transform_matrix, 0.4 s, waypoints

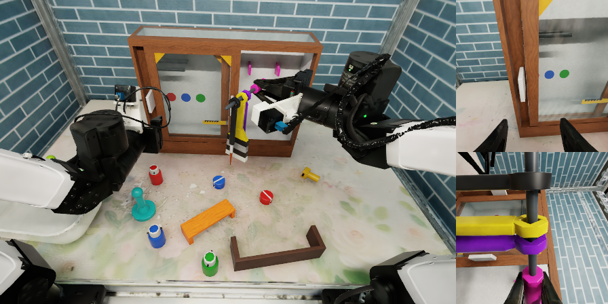R 318 -79 299, 56 83 -1, 4 -1 100, 18. L 344 174 196, 99 -7 -9, -7 -100 -1, 58. Camera -118 -12 522, 74 -2 -68, 1 -100 3
right matrix: -0.825 0.037 0.563 0.318 0.563 -0.013 0.826 -0.079 0.038 0.999 -0.010 0.299; gripper: 0.018
left matrix: 0.089 -0.068 0.994 0.344 -0.015 -0.998 -0.067 0.174 0.996 -0.009 -0.090 0.196; gripper: 0.058

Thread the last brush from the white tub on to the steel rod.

right matrix: -0.824 0.037 0.566 0.319 0.566 -0.013 0.825 -0.079 0.038 0.999 -0.010 0.299; gripper: 0.004
left matrix: 0.090 -0.006 0.996 0.366 0.000 -1.000 -0.006 0.192 0.996 0.000 -0.090 0.194
